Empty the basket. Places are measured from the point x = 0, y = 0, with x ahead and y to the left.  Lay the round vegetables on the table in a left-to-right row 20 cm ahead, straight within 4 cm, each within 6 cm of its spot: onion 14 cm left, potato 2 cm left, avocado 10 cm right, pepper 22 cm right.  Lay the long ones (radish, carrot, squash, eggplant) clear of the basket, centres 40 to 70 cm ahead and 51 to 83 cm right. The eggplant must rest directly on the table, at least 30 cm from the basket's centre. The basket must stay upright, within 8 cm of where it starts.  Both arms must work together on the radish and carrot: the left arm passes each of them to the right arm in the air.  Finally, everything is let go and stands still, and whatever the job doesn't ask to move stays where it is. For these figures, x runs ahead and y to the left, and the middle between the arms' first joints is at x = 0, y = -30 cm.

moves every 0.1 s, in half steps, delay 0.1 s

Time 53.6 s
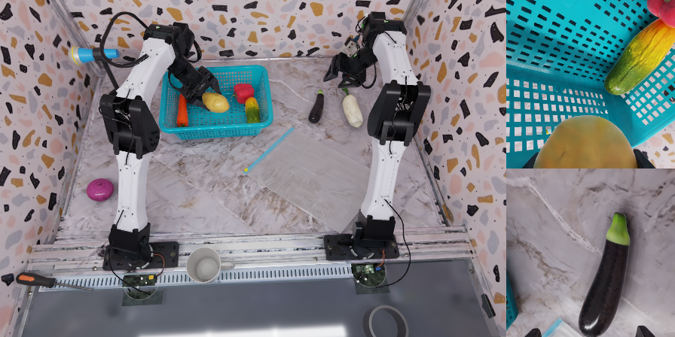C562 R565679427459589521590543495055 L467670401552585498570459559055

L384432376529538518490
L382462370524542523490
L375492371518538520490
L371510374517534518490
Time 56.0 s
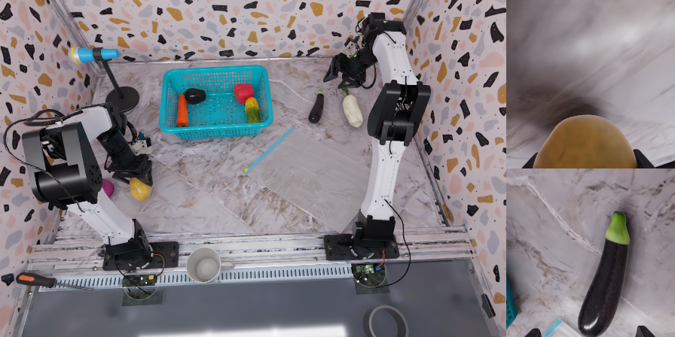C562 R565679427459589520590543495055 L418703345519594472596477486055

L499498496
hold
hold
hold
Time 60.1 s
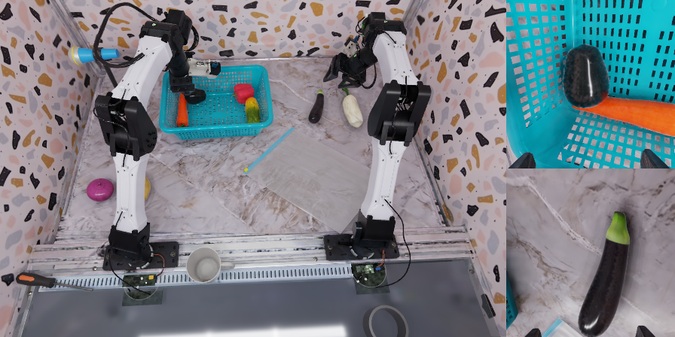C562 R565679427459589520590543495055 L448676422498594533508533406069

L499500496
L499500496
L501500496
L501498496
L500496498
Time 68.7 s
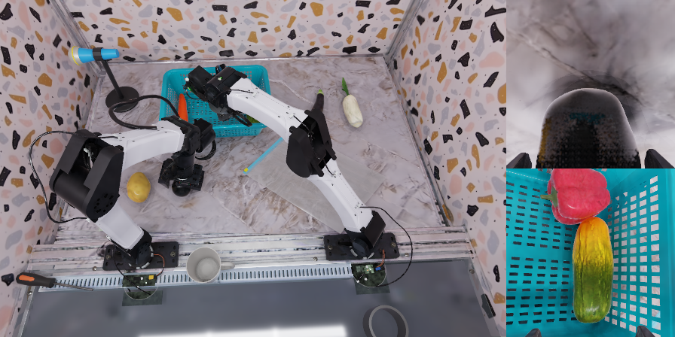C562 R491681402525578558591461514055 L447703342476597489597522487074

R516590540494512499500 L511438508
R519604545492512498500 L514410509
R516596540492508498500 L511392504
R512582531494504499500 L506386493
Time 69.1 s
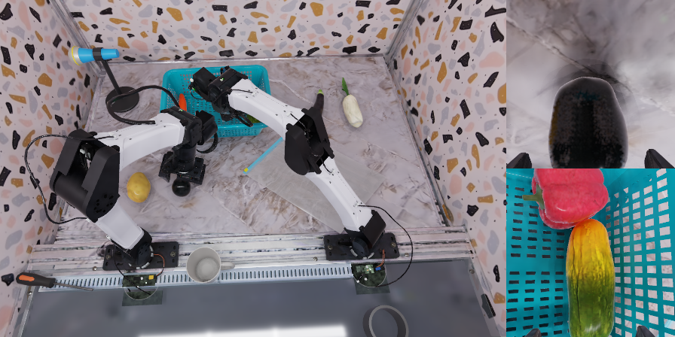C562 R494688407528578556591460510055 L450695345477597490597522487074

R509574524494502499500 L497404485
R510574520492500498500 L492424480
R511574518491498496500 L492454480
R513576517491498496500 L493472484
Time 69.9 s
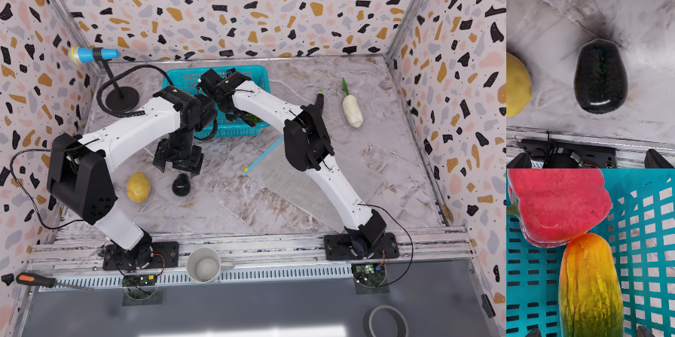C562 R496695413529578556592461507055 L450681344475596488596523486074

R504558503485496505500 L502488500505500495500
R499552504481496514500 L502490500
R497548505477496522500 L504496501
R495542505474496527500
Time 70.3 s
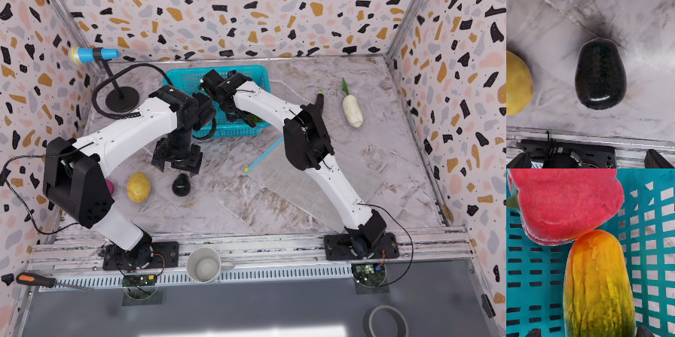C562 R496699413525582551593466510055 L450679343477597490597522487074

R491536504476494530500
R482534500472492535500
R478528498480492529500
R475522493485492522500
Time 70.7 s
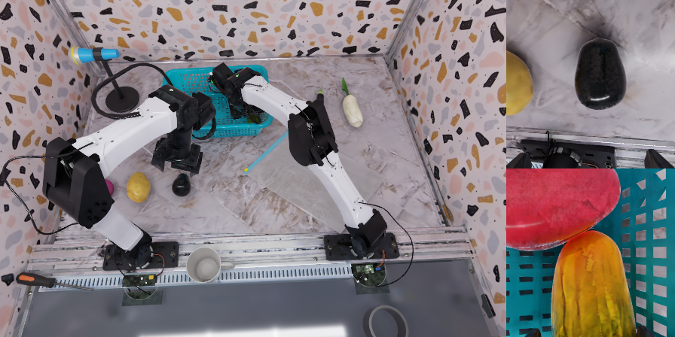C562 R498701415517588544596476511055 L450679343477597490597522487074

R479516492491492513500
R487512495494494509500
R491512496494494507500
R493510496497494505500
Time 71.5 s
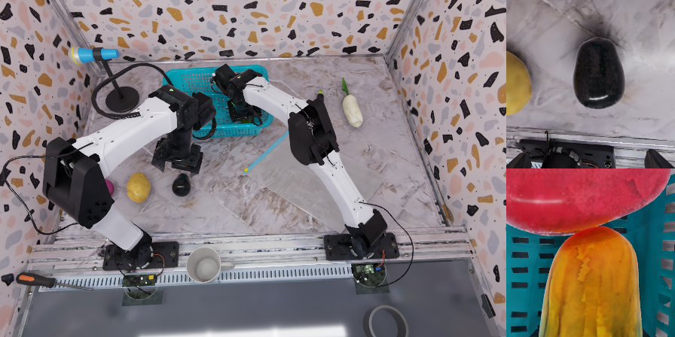C562 R496705413510592538597483516049 L450679343477597490597522487074

R499490506504500503486
R499490504502500500486
R502494502502500500493
R502498502500500500493
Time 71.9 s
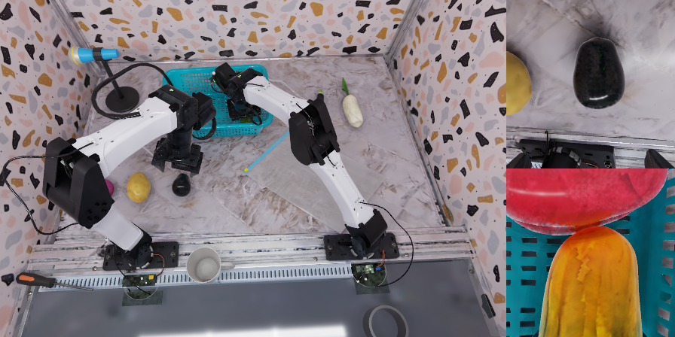C562 R495704413508592539597484516046 L450679343477597490597522487074

R502498502500502500493
hold
hold
hold
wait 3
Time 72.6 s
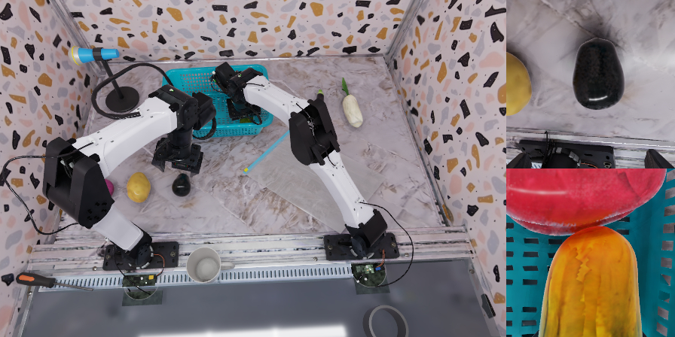C562 R495703414508591540597485516046 L450679343477597490597521487074

R504506499
R504508499
R504508499
R504508499
R502508498
R502508498
R500508498
R501500496
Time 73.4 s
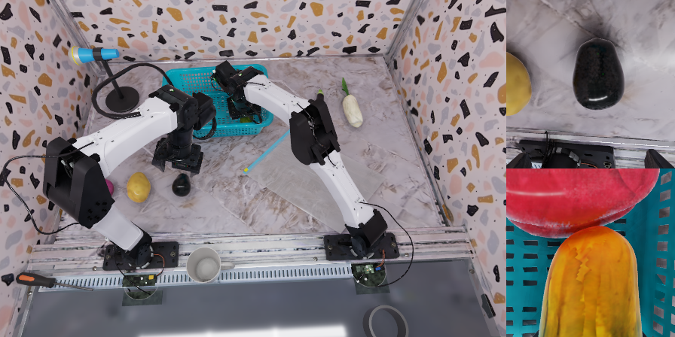C562 R495703414508591540598485516046 L450680343477597490597521487074

R501490494
R500462490502498500490
R497434485
R497384485509496508490 L506498511500502498500
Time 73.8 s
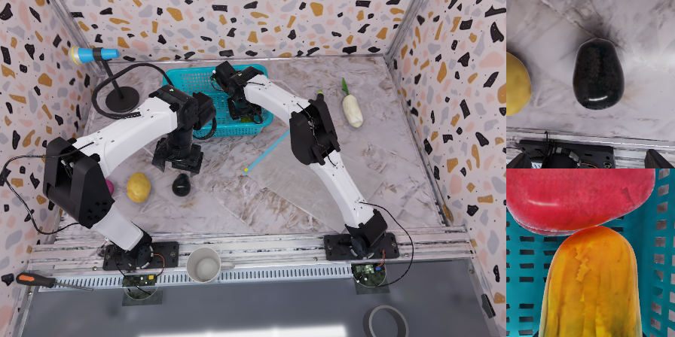C562 R496703413509592539597484516046 L450680343477597490597521487074

R495338487513496515490 L511496525503502496500
R508302491516492524490 L529488559508506489500
R518290493516488530490 L542482584512510482500
R550326494511484525490 L561472623522516472500
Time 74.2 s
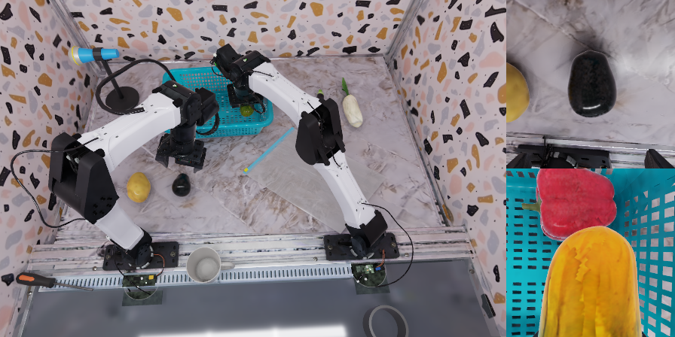C562 R496683413502590544598490515046 L453679348479597492597520486074

R576366497505484517490 L570466647529518467500
R608430500493486503490 L579464665536524464505
R625480499483486492490 L584464670542530466505
R642530492473486484490 L587474675546538473505
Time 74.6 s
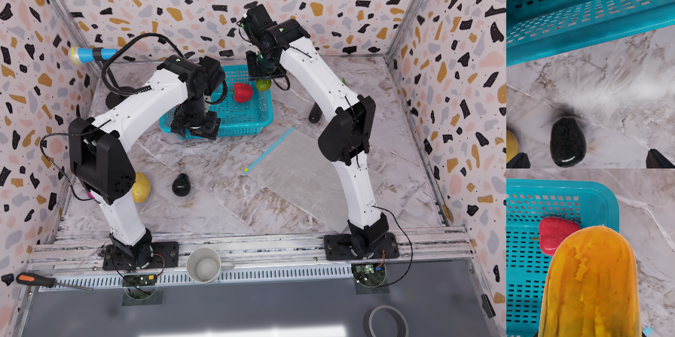C562 R513659416493587548599499516046 L466673374496599510598506480078

R651548488469486481490 L588484677549544479500
R656548485473488482490 L590502680555550491500
R654536486477490485490 L592514682559552502500
R653526490484490491490 L581518663559550512505
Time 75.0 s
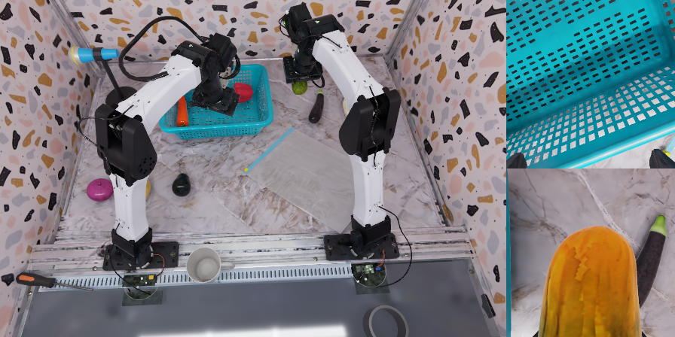C562 R538667416503594534599492515046 L478674395506596527593505463080

R652524496489492492490 L573512652560544518505
R651532502495492495490 L556498614552534517500
R648536514501494496490 L540484592544526513500
R642544523506494499490 L522472564535516507500
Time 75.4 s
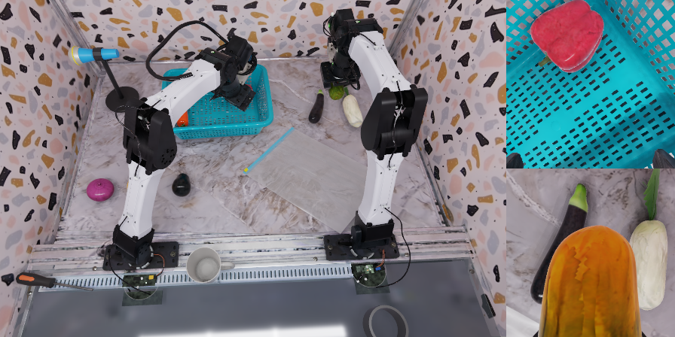C562 R567673416509596525599488511046 L488683413506590543583520447084

R641552529510494500490 L512466549528508504500
R635562528514492501490 L507468536520504500500
R633566527516492499490 L506472530516504499500
R615572526516490499490 L509476526515504499500
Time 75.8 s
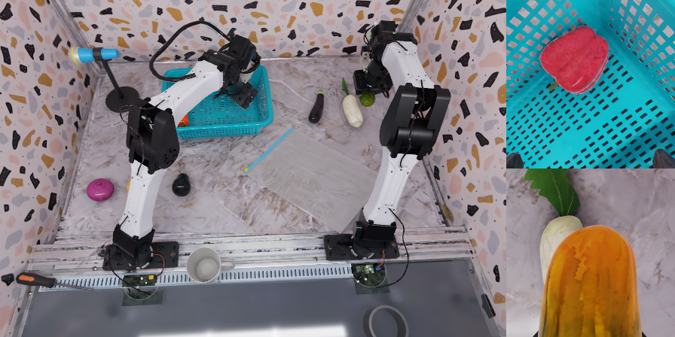C562 R597684417512596525599487505046 L489682417505587549580526445084

R599574524516490499490 L507478526515502499500
R563576523514488501490 L508480522513502498500
R534584521508486502490 L505488515509500498500
R508580520505486503490 L502494509
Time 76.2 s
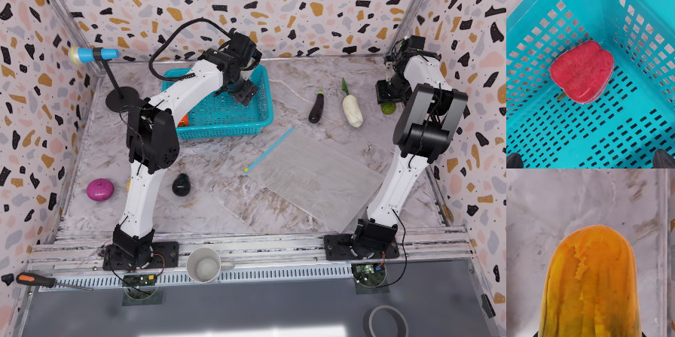C562 R613693417514594531599485502046 L489679420506584554579529446084

R494572519504488503490 L501498504
R487560514504488503490
R485550513504490503490
R484542509501490504490
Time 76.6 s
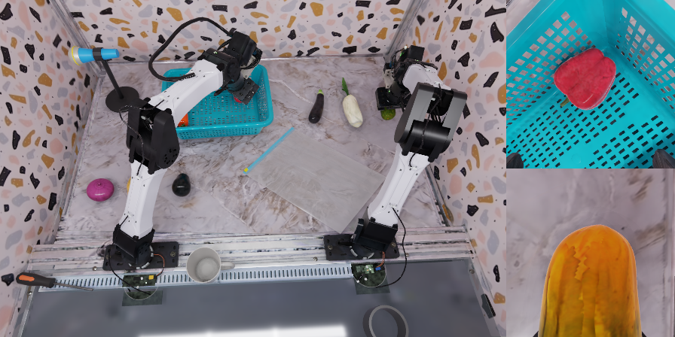C562 R614699418514594532599484503046 L490679420507583555579529446084

R484536507499492504490
R483534505499492504490
R483534503497492505490
R484534501497492505490
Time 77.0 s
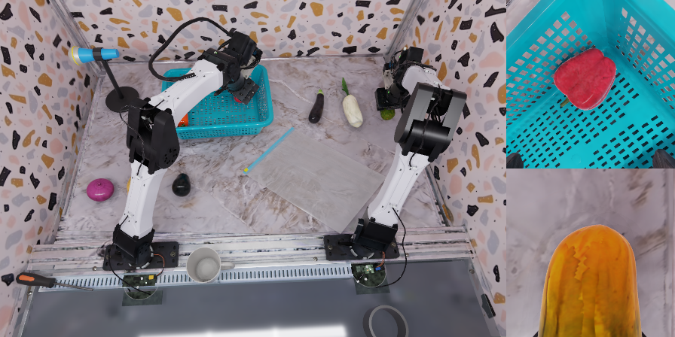C562 R614699419514593534599484503046 L490679420507583555579529446084

R484534501497492505490
R486530499497492504490
R490520500497494504490
R493506503
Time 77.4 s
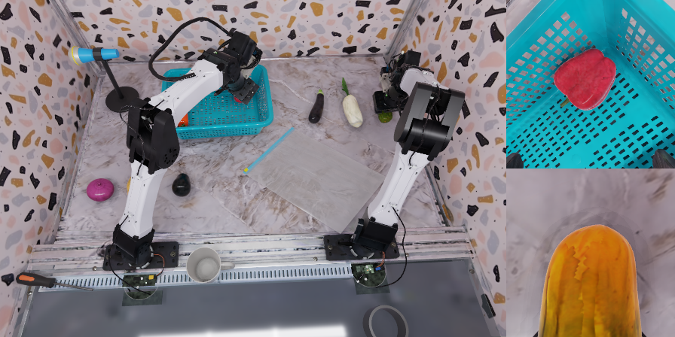C562 R613704418511594532599486506046 L490679420507583555579529446084

R495496505
R497494505
R499494504
R502494502
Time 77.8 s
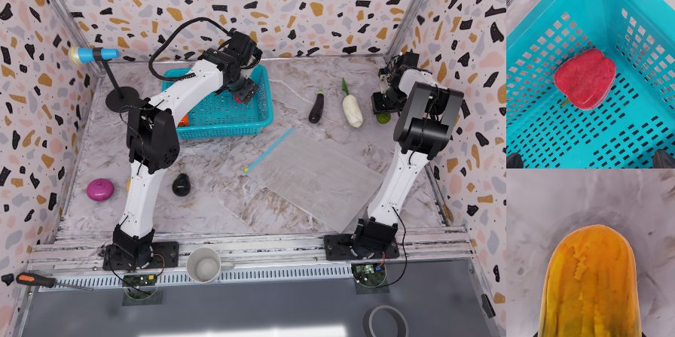C562 R612704418510594532599487507046 L490679420507583555579529446084

R504494503
R504494503
R504494503
R504494503
R504494503
R504494503
R502496500
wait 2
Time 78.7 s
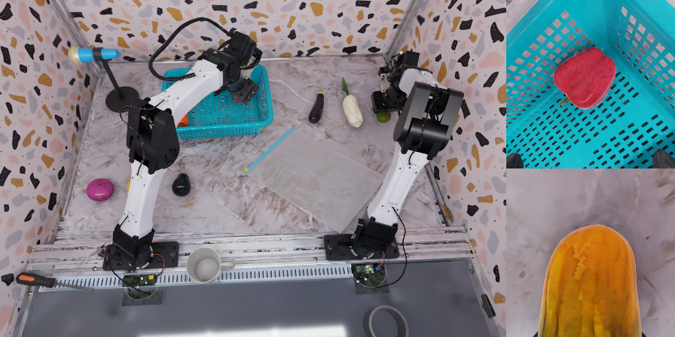C562 R612704419511594533599486507046 L490679420507584554579529446084

hold
R500500498500502500525 L499506504500510502500
R500500498500502500525 L498510508499520506500
R499486496500500500516 L497522516500548512494
R498472491 L491532525503572517494
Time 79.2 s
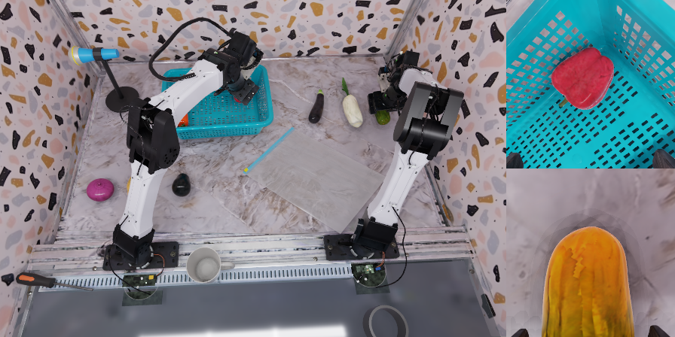C562 R612704419511594533599486507069 L490679420508584554576530442084

R497438487 L483538535509592518491
R495402485 L481544535514606521494
R495372485 L491550533518610520494
R496358481 L502550529525612517500
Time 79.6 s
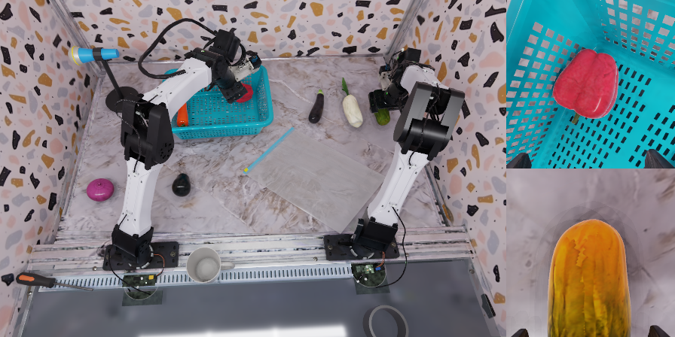C562 R612699418510595531599487508069 L485684425521584550545537419074

R494382478 L517552526524596513500
R493416474 L524554523523578509500
R491456474 L530550522518556504500
R493478476494500501500 L532540523515538499500
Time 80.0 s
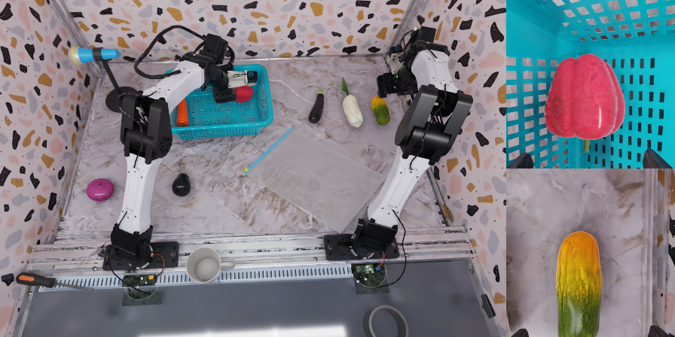C562 R612683418511593535599486507069 L485693430534583544505546411072

R495482483 L528526524511524496500
R498480489 L525512526509514494500
R499478494 L523514519505510495500
R499476494 L522520515503508495500
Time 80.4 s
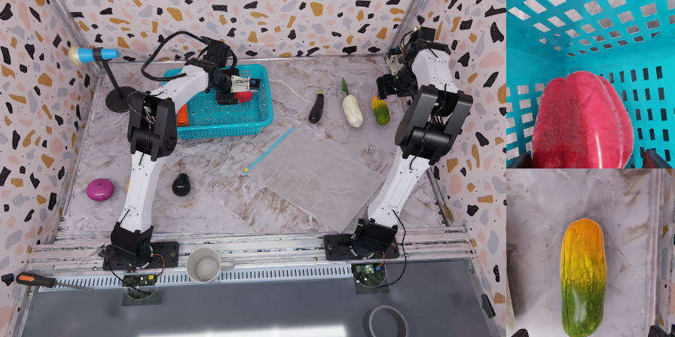C562 R612683416510594531599487508069 L488699433538582544495549413072

R501476496 L520516510503506495500
R500478498 L519518506501506496500
R502484500 L516512503499506494500
R502494500 L514502503499504494500
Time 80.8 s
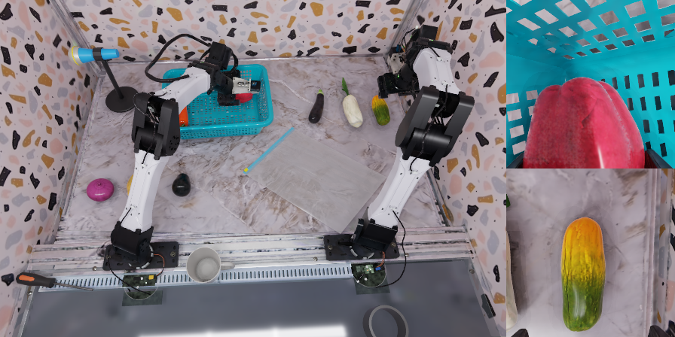C562 R611680415510594533599487507069 L489702435538582544495549413072

L515496495494502489500
R500504498 L516496491489500485500
R500504500 L515500485482498480500
R500504500 L516504481474496478500
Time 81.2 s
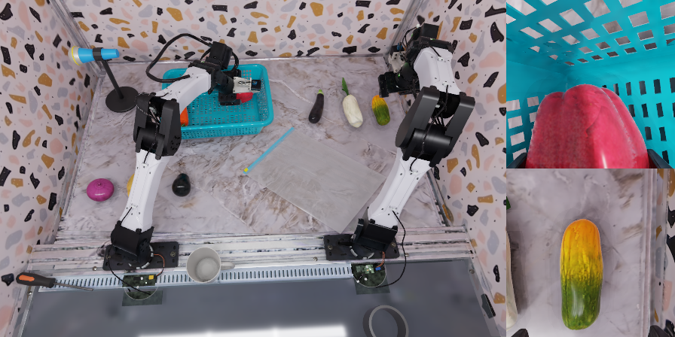C562 R612679416511594533599486507069 L490702436540581543496548413072

R500504500 L515510475470496478500
R500504500 L511510476468496477500
R500504500 L505510476475496483500
R500504500 L500508480480498486500
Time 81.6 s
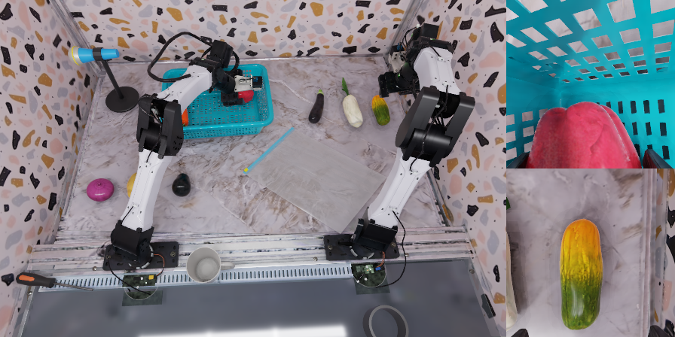C562 R612679416511594533599486507069 L492702434546581536501540408072

R500504500 L499506484486498491500
R500504500 L501506486489500492500
R500504500 L500506488491500494500
R500504500 L500504490493500494500
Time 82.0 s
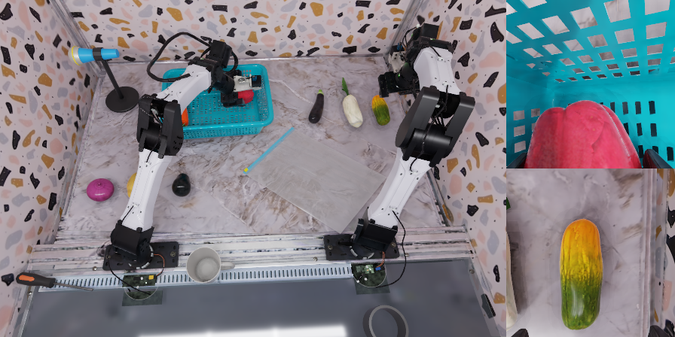C562 R612679416511594533599486507069 L493702433547582533503536407072

R500504500 L500506492493500494493
R500504500 L497506493495500497493
L497506495496500499486
R500504500 L499508496498500500486
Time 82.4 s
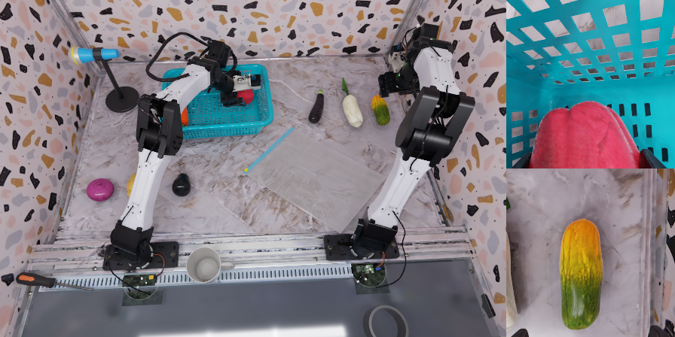C562 R612679416511594533599486507069 L493702432550581531504534406064

R500504500 L501508496498500502486
L500506498500500502486
R500504500 L500506498500500502493
L498506498500500502493
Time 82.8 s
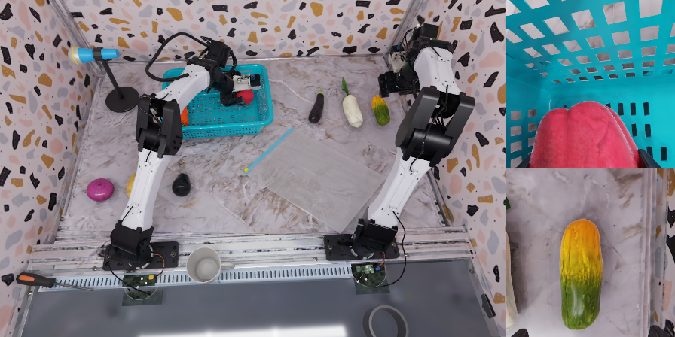C562 R612679416511594533599486507069 L493702432550581531504533406061

L500506498500500502493
L500506498
L500506498
L500506498
L500506498
L498504498
L498504498
L496496499
L498488500
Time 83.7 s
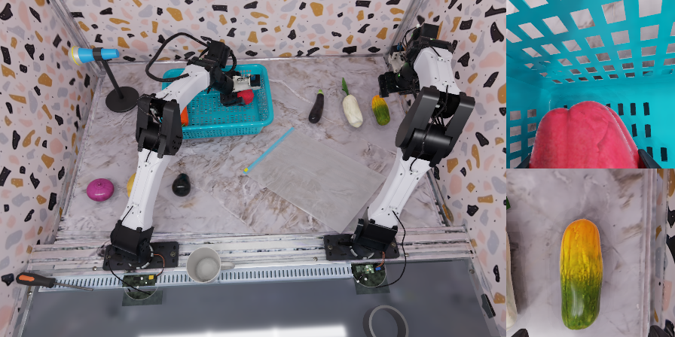C562 R612679416511594533599486507069 L493702432550581531504534406061

L496460497
L498432498502498500490
L497400487500492500490
L499374484500486500490
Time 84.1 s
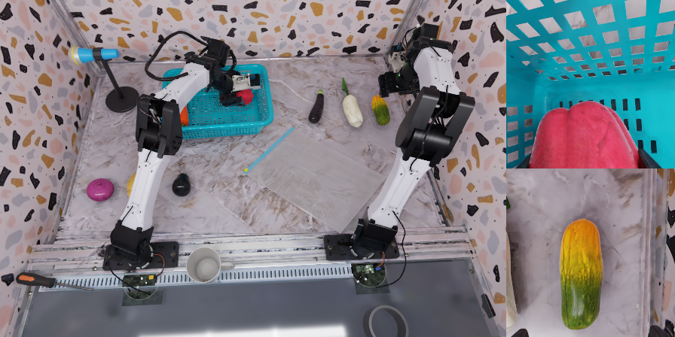C562 R612679416511594533599486507069 L492701430549583528505530405061

L496350458496470501490
L499326436493456503490
L494316399491440504490
L487316375489430504490
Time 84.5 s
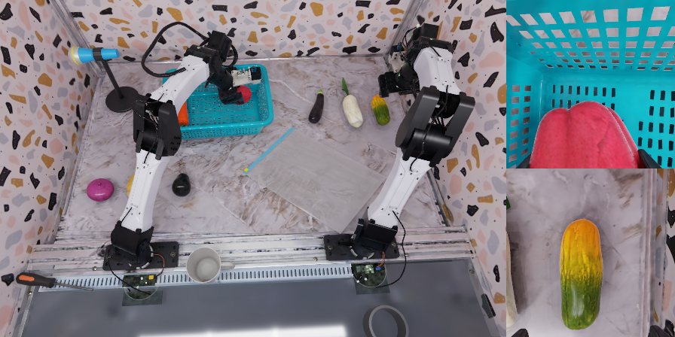C562 R612679416511594533599486507069 L491687421540588527520521404061

L477336361493422503490
L471354361498418502490
L465390360504416503490
L463412360508418502490
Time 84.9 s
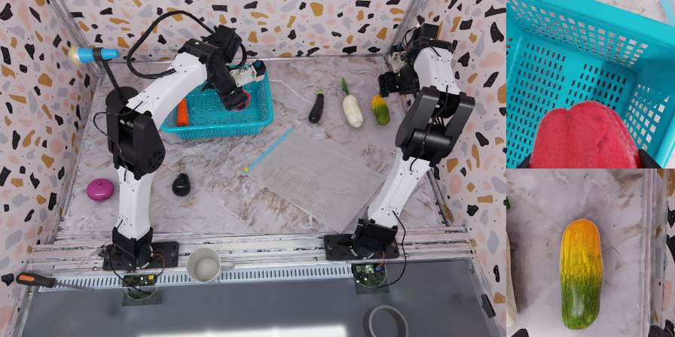C562 R612679416511594533599486507069 L490671399527591531546516413061

L461454359513422505490
L460480365517424506490
L461518380519428506490
L466542395524430505490
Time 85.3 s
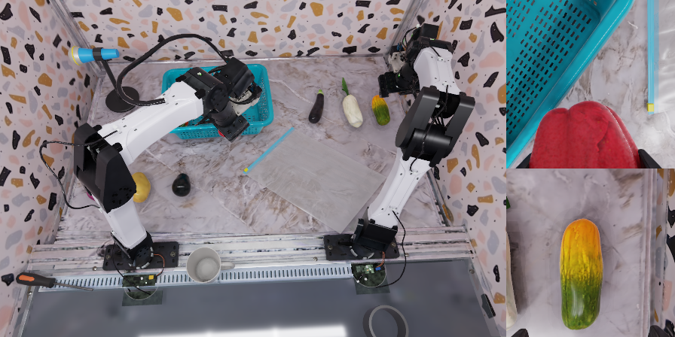C562 R612680415511594533599486507069 L486670371508594535569520431061

L469566414526434503490
L472576425529438500490
L478570449530446494490
L483560464531454488490
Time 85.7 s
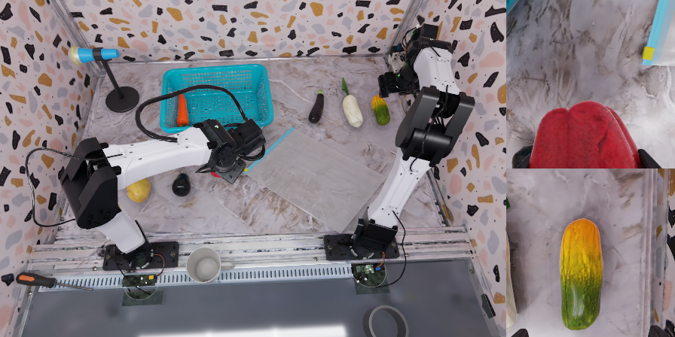C562 R612680416511594533599486507069 L479689350487592536581531450061

L494540491530466484490
L503528505528474483490
L515514517526484485490
L518508522521490486490
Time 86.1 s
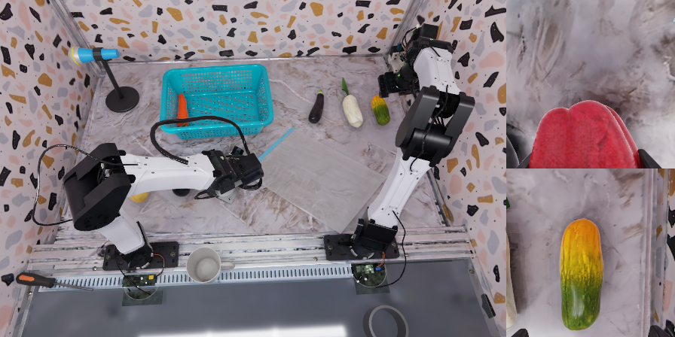C562 R612680416511594533599486507069 L475702343482590540588533465061

L516504522518494491490
L512504521513496495490
L509500518511496498490
L509500516509498498490
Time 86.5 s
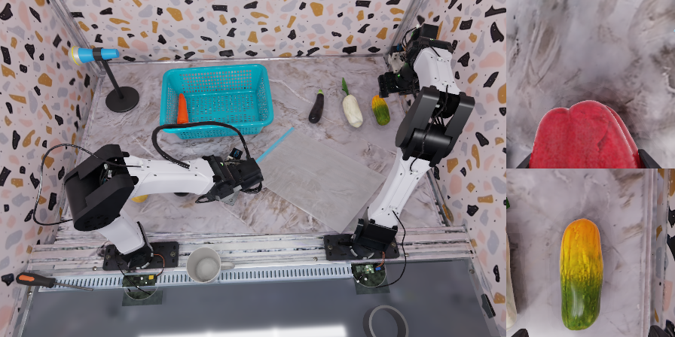C562 R612680416511594533599486507069 L476704344484589544590531469061

L510498512507498497490
L508498510507500497490
L508498510507500497490
L508498510
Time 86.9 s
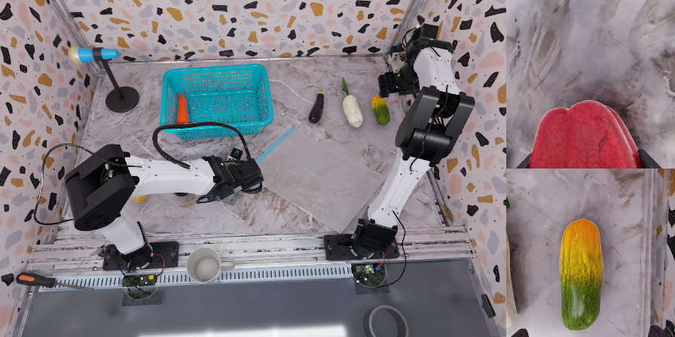C562 R612680416511594533599486507069 L476704345484588545590532469061

L508498510
L509498508
L507498506
L505498503
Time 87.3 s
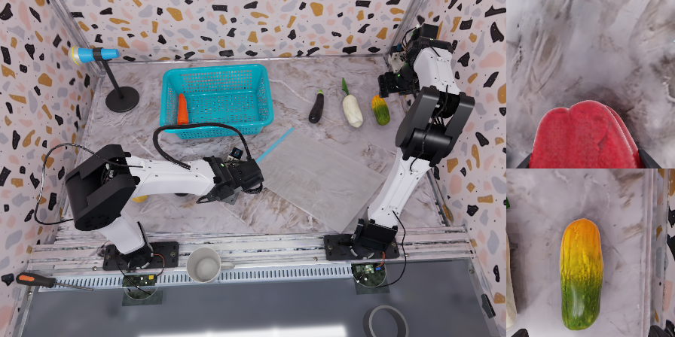C562 R612680416511594533599486507069 L477704345484587547590532470061

L505498503
L506498501
L504498501
L504498501
L504498501
L504498501
L504498501
L504498501
L504498501
L504498501
L504498501498500500524
